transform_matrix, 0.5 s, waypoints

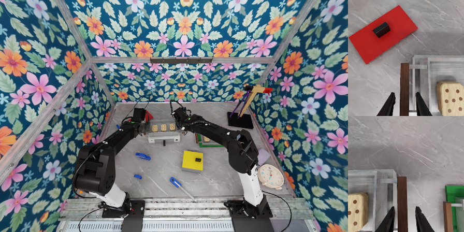R 437 1 110, 57 1 -82, 3 -100 1, 28. L 424 255 116, 58 3 -82, 5 -100 0, 30. Camera -44 63 804, 63 0 -77, 0 -100 0
right matrix: 0.821 0.035 0.570 0.437 0.036 -0.999 0.009 0.001 0.570 0.013 -0.822 0.110; gripper: 0.028
left matrix: 0.816 0.049 0.576 0.424 0.039 -0.999 0.029 0.255 0.577 -0.001 -0.817 0.116; gripper: 0.030

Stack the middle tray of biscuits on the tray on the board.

right matrix: 0.819 0.048 0.572 0.444 0.037 -0.999 0.030 0.003 0.573 -0.003 -0.819 0.107
left matrix: 0.822 0.047 0.568 0.429 0.038 -0.999 0.028 0.256 0.568 -0.001 -0.823 0.106; gripper: 0.029
